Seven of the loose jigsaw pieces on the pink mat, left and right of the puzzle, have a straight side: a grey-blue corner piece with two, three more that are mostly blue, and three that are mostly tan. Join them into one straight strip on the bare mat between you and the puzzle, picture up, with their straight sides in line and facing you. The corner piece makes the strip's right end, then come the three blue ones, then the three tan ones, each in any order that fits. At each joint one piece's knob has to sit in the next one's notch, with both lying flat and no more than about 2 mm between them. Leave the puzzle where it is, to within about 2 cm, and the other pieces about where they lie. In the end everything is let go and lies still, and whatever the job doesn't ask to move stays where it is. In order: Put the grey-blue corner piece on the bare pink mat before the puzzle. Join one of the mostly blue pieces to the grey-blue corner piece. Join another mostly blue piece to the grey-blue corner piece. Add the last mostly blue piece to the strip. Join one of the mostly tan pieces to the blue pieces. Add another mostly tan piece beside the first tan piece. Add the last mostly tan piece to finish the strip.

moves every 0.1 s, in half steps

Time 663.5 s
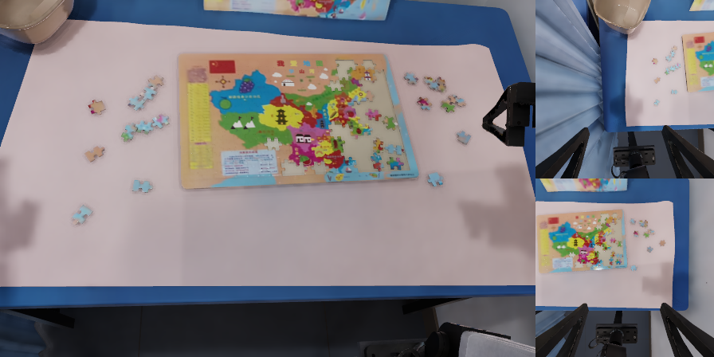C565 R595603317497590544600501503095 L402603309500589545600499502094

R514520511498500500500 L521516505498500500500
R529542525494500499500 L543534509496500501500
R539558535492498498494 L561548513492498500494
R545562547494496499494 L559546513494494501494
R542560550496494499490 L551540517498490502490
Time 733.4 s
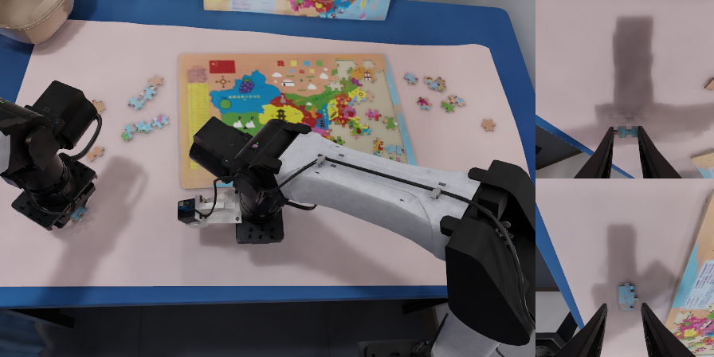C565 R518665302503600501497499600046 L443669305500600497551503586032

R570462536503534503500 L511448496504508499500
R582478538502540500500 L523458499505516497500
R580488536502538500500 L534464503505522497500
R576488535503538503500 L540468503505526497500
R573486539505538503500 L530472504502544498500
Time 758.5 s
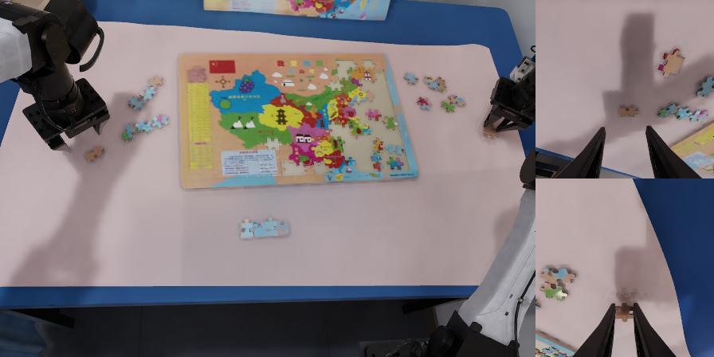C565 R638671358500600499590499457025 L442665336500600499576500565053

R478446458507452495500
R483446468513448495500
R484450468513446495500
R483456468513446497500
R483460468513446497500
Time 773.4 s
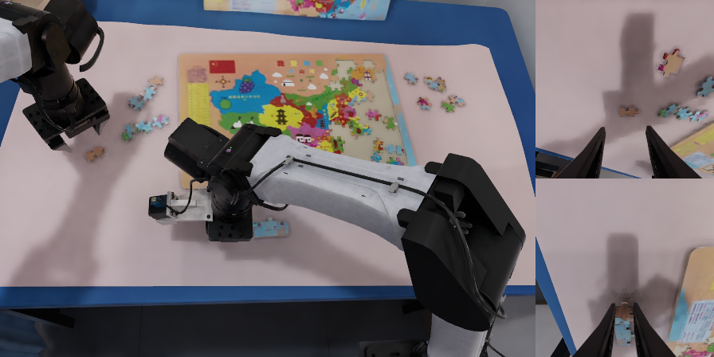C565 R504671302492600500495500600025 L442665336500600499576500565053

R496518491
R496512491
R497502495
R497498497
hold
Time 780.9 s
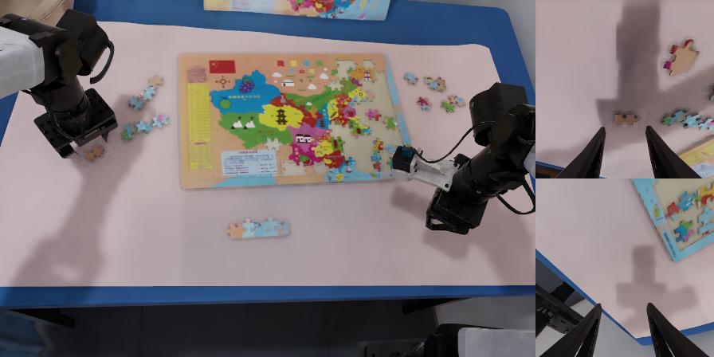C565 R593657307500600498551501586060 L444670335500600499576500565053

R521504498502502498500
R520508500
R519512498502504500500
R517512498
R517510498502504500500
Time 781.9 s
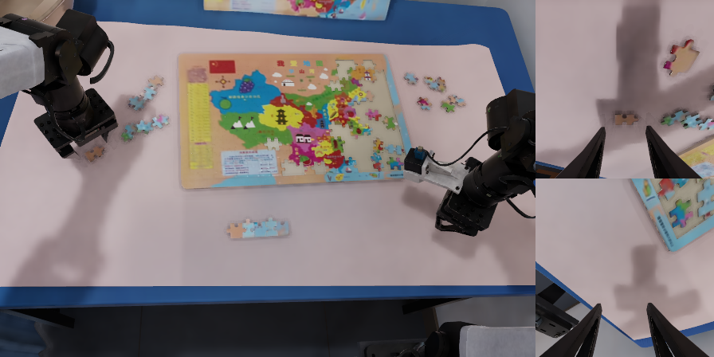C565 R598660307500600500553500585060 L444670335500600499576500565053

R499500496
R499500494
R501500496
R500498498
R500496500
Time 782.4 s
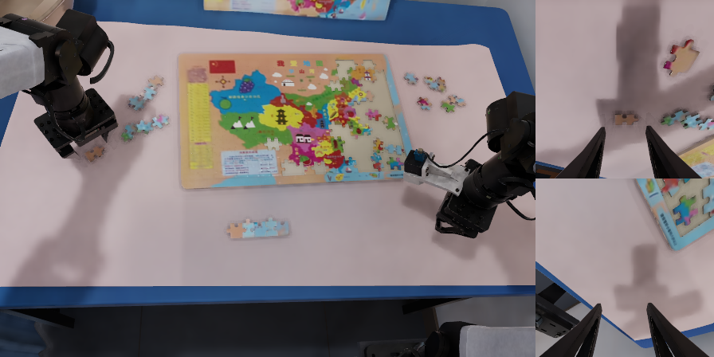C565 R598660307500600499554501584060 L444670335500600499576500565053

R500496500
R498496500
R498496500
R500496502
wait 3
L500508502
L499514504
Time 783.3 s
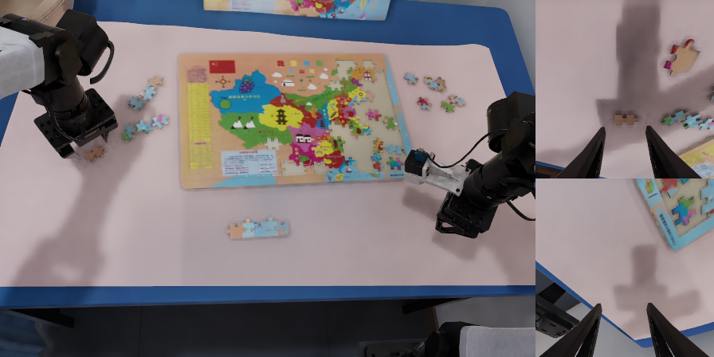C565 R598660307500600500554500584060 L444670335500600499576500565053

L499520504500502500500
L501522506
L501520506
L499520506
L500520502
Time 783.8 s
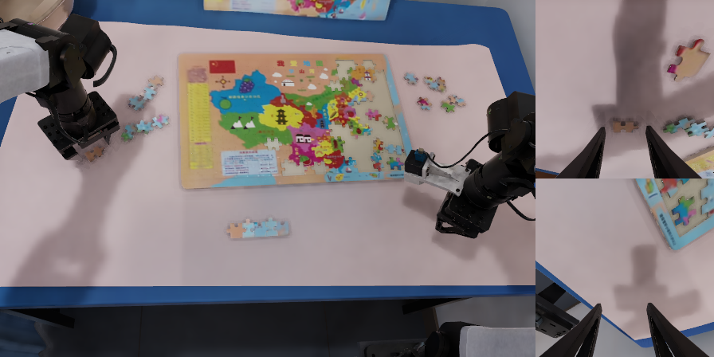C565 R598660307500600500554500584060 L444673336500600499576501565053

L500516502
L498512502
L500508502
L500508502
L498508500
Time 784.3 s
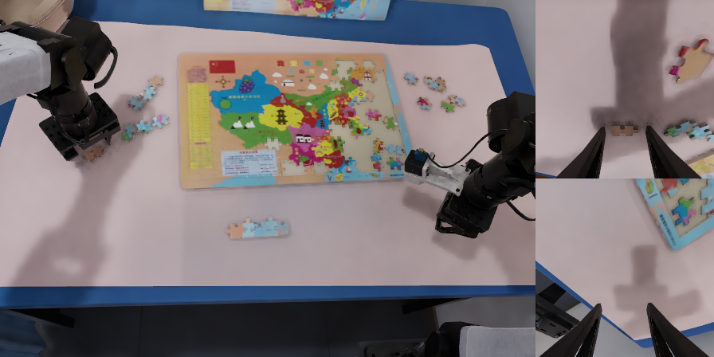C565 R598660307500600500554500584060 L444674336500600499576500565053

L498508500
L498506500
L498504500
hold
L498504500
L498504500
hold
L498504500
L498504500
L498504498
L498504498
L500500500500502500473
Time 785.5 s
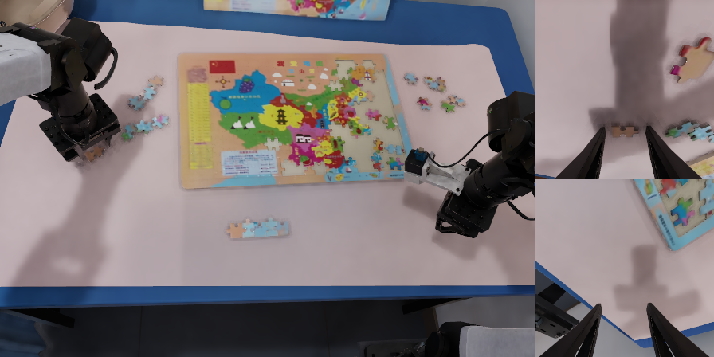C565 R598660307500600500554500584060 L444675336500600499576501565047

L500496500500502500473
L500496500500500500486
L502496502500500500495
L502476502500500498495
L501456504500500498495
L501462504500500498505
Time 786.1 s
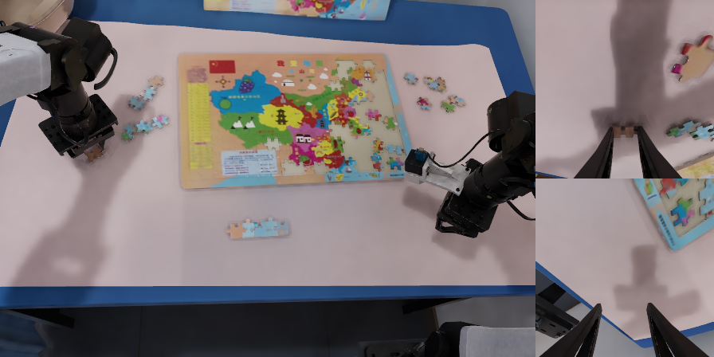C565 R598660307500600500554500584060 L444674335500600498577501564032

L503472505
L503478503502472498500
L503480503502446498500
L503496503502448498500
L502512502502462498500
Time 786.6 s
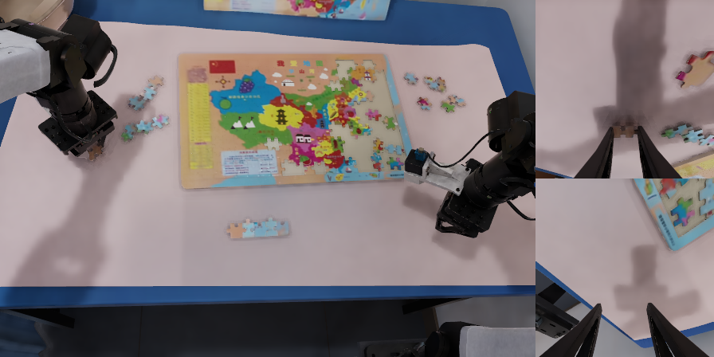C565 R598660307500600500554500584060 L444674336500600498566501575032

L501510504502478498500
L501504504502486498500
L503500505502490498500
L501500504500492500500
L501498504500494500514
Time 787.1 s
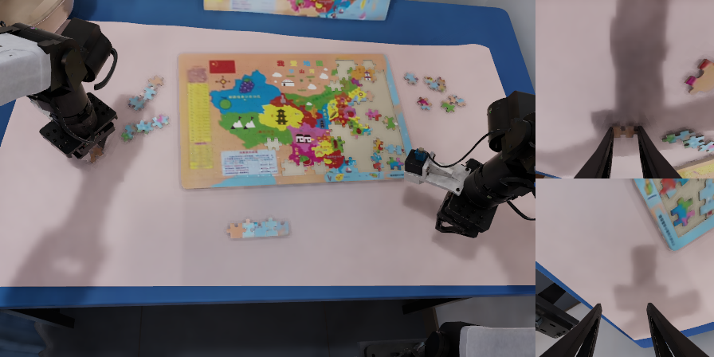C565 R598660307500600500554500584060 L444674335500600498562501578034

L501494504500494500511
L501470506502494498515
L501444504502494498507
L501450504
L503458505
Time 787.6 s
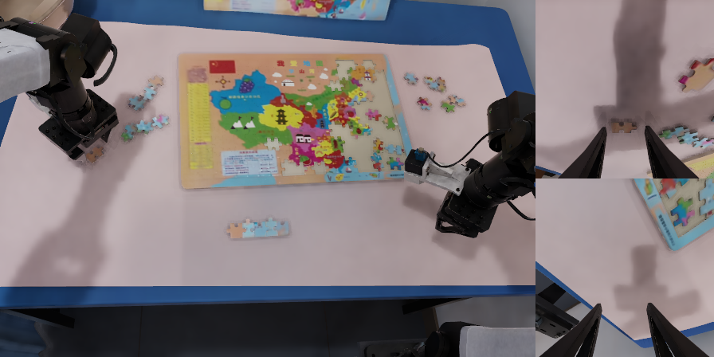C565 R598660307500600500554500584060 L444673336500600498561501579050

L502470502
L502476502
L502476502502542498500
L502476502502588498500
L502476502502626498500
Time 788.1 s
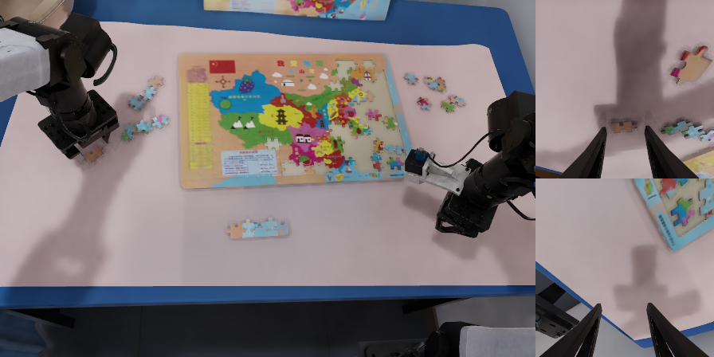C565 R598660307500600500554500584060 L444673336500600498576501565050

L502476502502646498500
L502476502502656498500
L500476502502660498500
L500476502502662498500
L500476502502664498500
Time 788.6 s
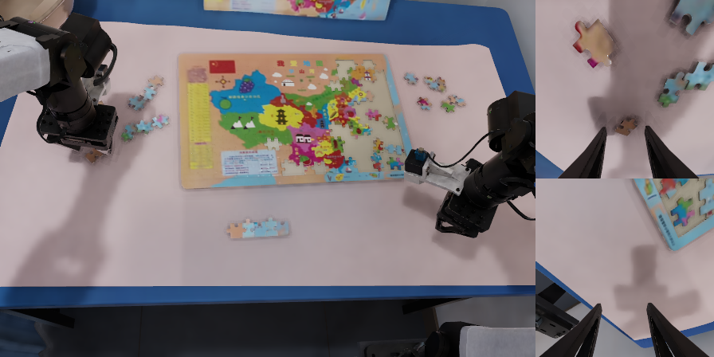C565 R598660307500600500554500584060 L445673336500600498598500479050

L502476502502664498500
L502476502502666498500
L501476504502666498500
L501476504502666498500
L501476504502666498500
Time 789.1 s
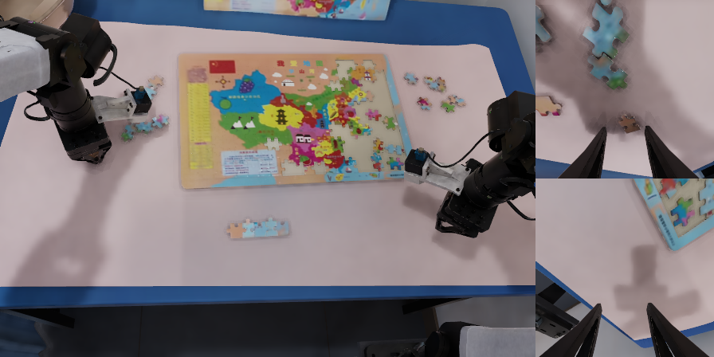C565 R598660307500600500554500584060 L444673336499600498537499407050

L503476505503666497500
L503476505501666496500
L503476505501666496500
L505476505503620497500
L505476505503576497500
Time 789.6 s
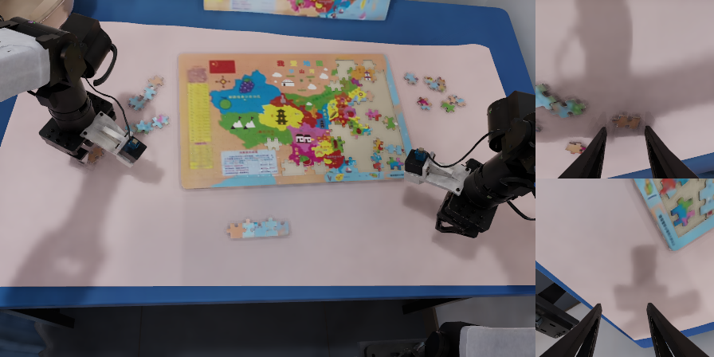C565 R598660307500600500554500584060 L444673336499600498451498413050

L505476505503540497500
L505476505503520497500
L505476505503512497500
L505476505503506497500
L505476505
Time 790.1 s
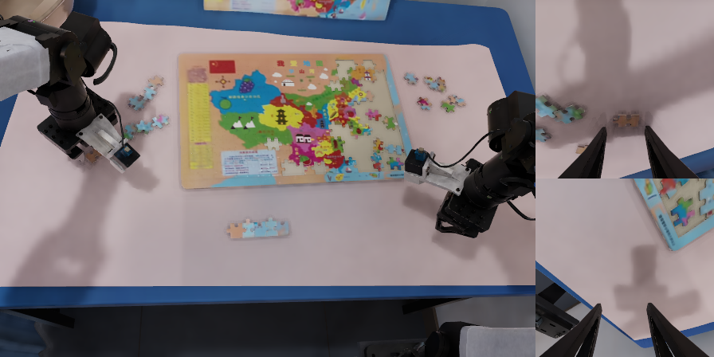C565 R598660307500600500554500584060 L445672336499600499440498420050

L505480503
L504484501
L502488498
L502490498
L504490501
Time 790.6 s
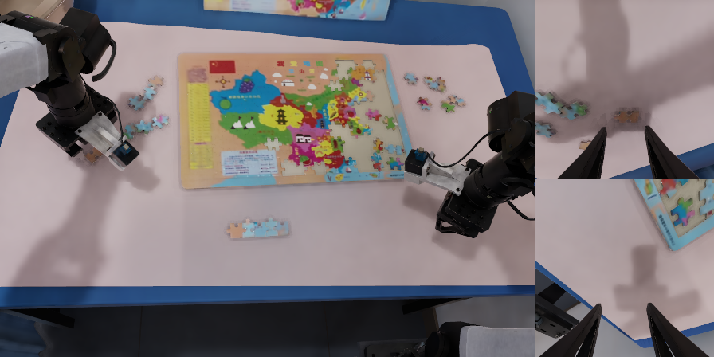C565 R598660307500600500554500584060 L445670336499600499440499420050

L504494501
hold
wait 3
L503504495500502502500
L507506487500504502500
L505514489
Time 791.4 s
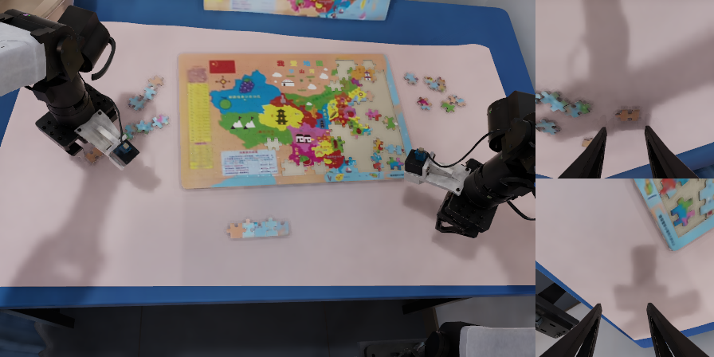C565 R598660307500600500554500584060 L445670336500600499439500420050

L504520491
L501526494
L500528498
L501528496
L500528498
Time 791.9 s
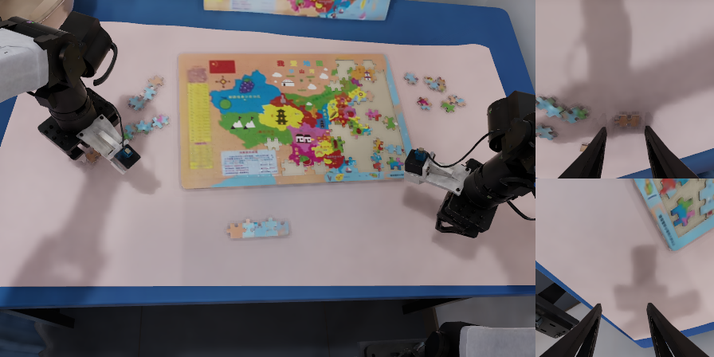C565 R598660307500600500554500584060 L446671336500600500439500421050

L501532496
L499530494
L499528494
L499524494
L499524494
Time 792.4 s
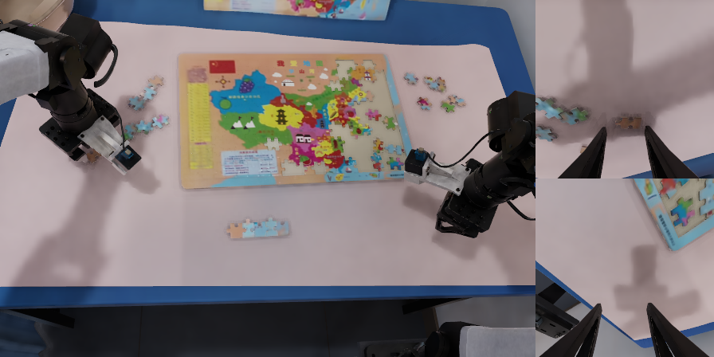C565 R598660307500600500554500584060 L446672336501600501439501421050

L500524492
L500524492
L498522491
L497518495
L497516497
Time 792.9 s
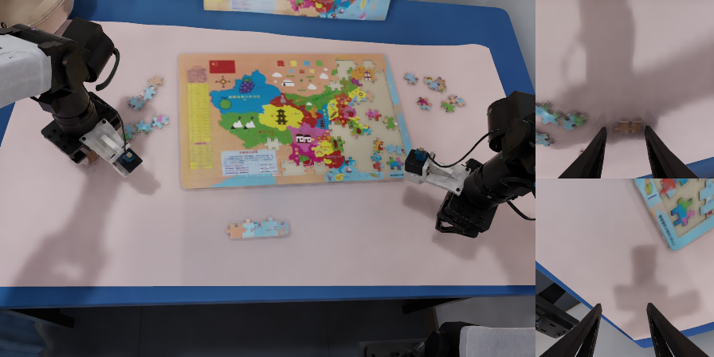C565 R598660307500600500554500584060 L446674335500600500439501421050

L497512497
L497506497
L497504497
L496504499
L497504497
L497504497
L497504497
L496504499
L497504497
L496504499
L498504498
L498504498
L500500500500500500476
L500496500500500500476
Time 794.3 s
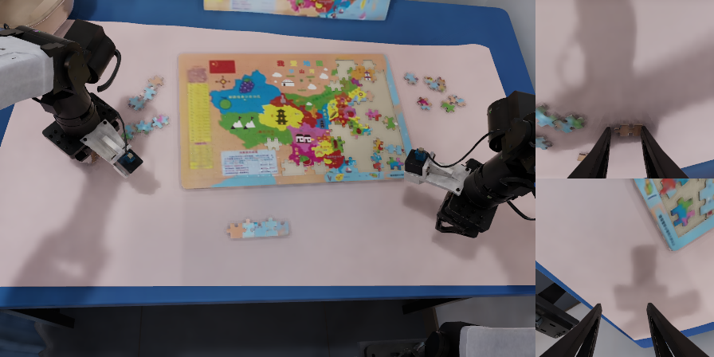C565 R598660307500600500554500584060 L446675336500600501439501421036

L498496498498500500488
L499496496498500500495
L499474496498500500495
L499452496498500500495
L498432491498500500505
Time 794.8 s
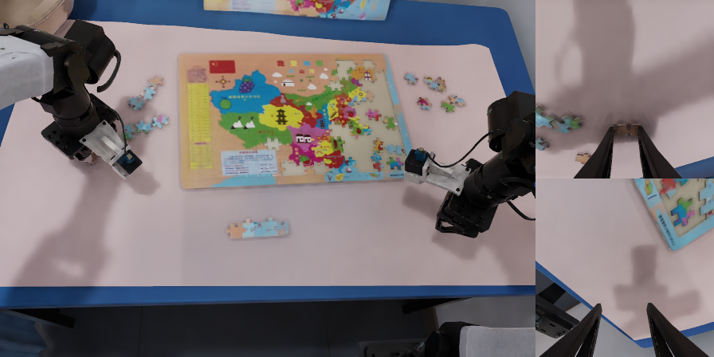C565 R598660307500600500554500584060 L445674335499600499439498421032

L498414489
L526420485503490497500
L554426477505480497500
L576436470509472496500
L586446463509464496500
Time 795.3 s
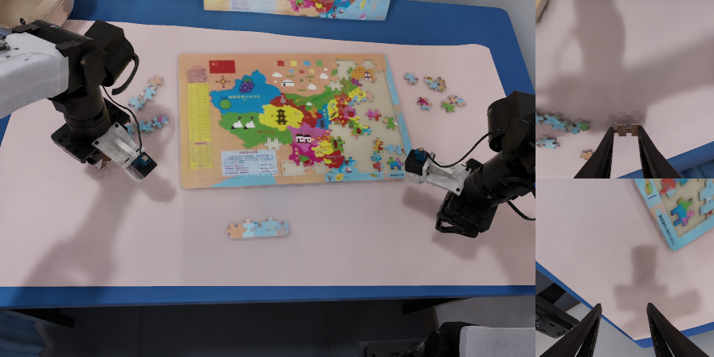C565 R598660307500600500554500584060 L453669329497600496443495418032

L578454460510458494500
L571462458510456494500
L569470456508454493500
L574470461510454492500
L578470464512454492500
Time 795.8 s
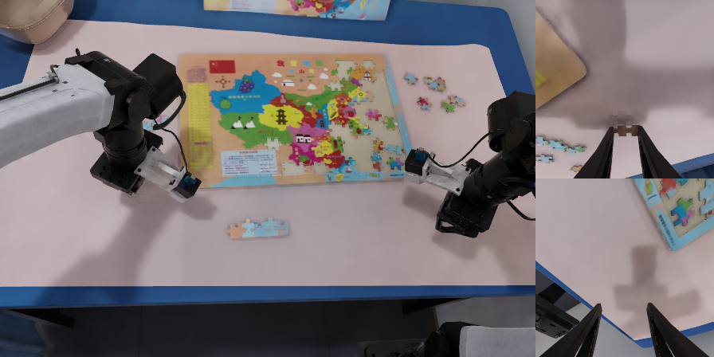C565 R598660307500600500554500584060 L467670318495600494461493408032

L578470464512454490500
L579468464512454490500
L579470464512454490500
L581470465512452490500
L581476465510452490500
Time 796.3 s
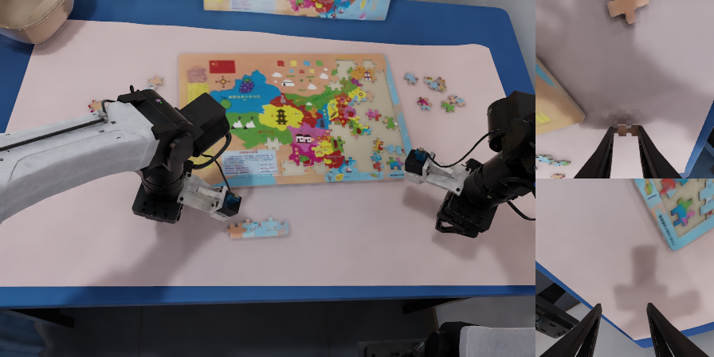C565 R598660307500600500554500584060 L481672307495600496481495402032

L580484472508454490500
L576490482508458490500
L565492494506464489500
L561494503506472491500
L555492510506480489500
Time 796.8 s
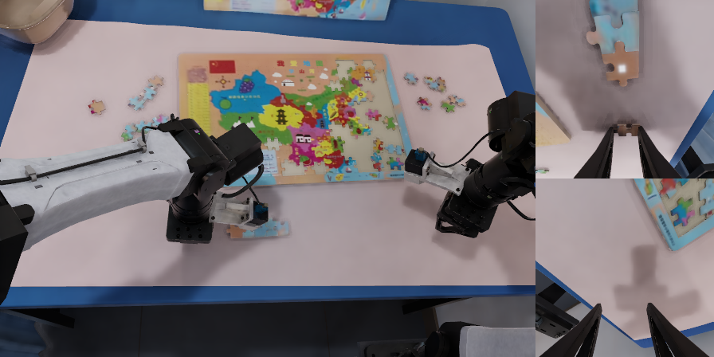C565 R598660307500600500554500584060 L491674302495600497499497400032

L553490512506488489500
L545488510504492491500
L543490509504494491500
L537492510504494491500
L533494507502496492500
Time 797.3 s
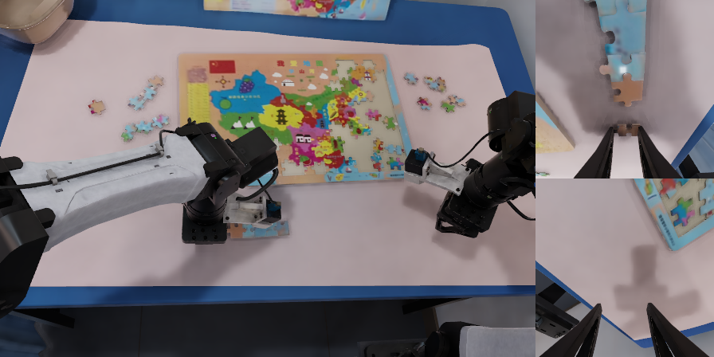C565 R598660307500600500554500584060 L495675302496600499503499400032

L535496508502496492500
L540498507502498492500
L534498505502498492500
L528498504500498492500
L524498503500498492500
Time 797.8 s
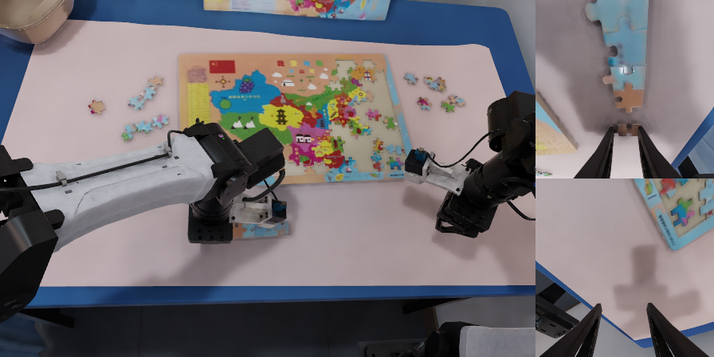C565 R598660307500600500554500584060 L497675302495600500503500400032

L524498503500498492500
L524498503500498492500
L524498503500498492500
L522498503500498492500
L516498501499498494500
L512498501
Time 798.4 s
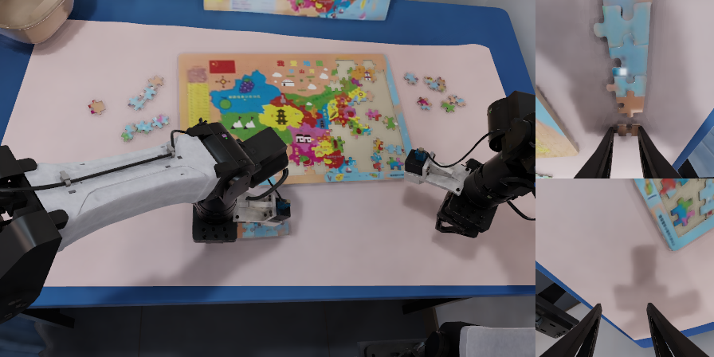C565 R598660307500600500554500584060 L499675303497600500504500400032

L508498500
L504498499
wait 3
L502498498
L507498497
L511498498
